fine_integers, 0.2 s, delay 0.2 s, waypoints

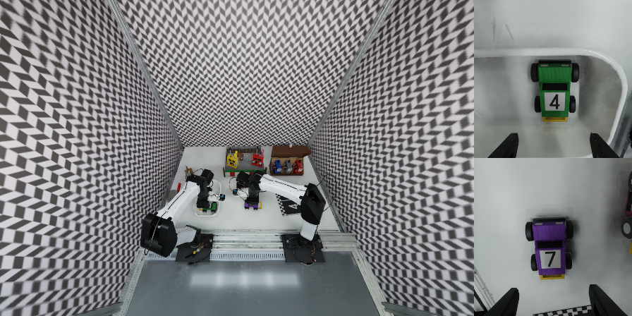R 210 -24 106, 3 0 -100, 100 -9 3, 60. L 189 250 109, 0 0 -100, -100 4 0, 63. Camera -112 59 896, 63 1 -77, 0 -100 -1
20955,-2351,10635,23055,21074,293,6036,18939,24996,10906,-21761,22614,26,6340

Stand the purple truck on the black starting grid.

20626,-2834,5757,23022,21172,269,6084,18908,24958,6880,-21826,22525,-47,6374
